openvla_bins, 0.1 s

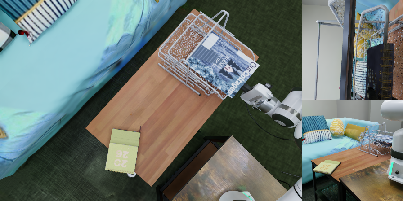R 408 -101 1080, -79 -60 14, 4 17 98, 16. Camera 1168, -1 -16 -99

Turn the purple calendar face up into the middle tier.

126 127 129 128 128 128 0
